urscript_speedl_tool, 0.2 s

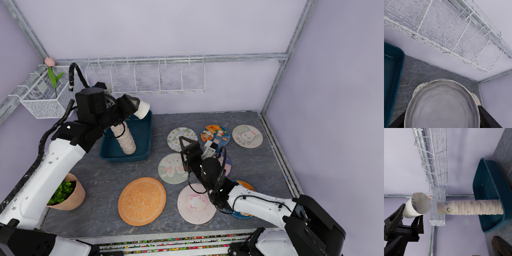R -37 564 394, -56 1 83, 1 100 -1, 93. L -228 444 501, 30 37 88, 76 -65 2, 64. Camera 818, 0 76 66, 100 0 0

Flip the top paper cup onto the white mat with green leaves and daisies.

speedl(in_tool([0.000, 0.000, 0.000, 0.00, 0.00, 0.00]), a=5) # right
rq_move(0) # right
speedl(in_tool([-0.173, -0.009, 0.010, -0.48, 0.04, -0.96]), a=5) # left
rq_move(117) # left
